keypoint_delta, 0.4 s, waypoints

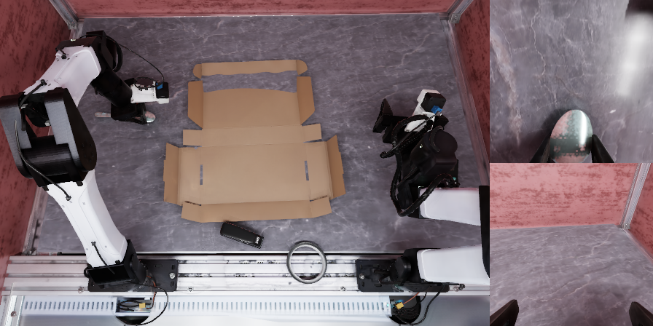R 366 667 357, 11 21 97, 99 0 -12, 94. L -288 761 386, 22 97 -6, 15 -9 -98, 35. Camera 786, -1 95 31, 100 2 0

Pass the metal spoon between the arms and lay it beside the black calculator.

R500500500 L541435488502504572500495500
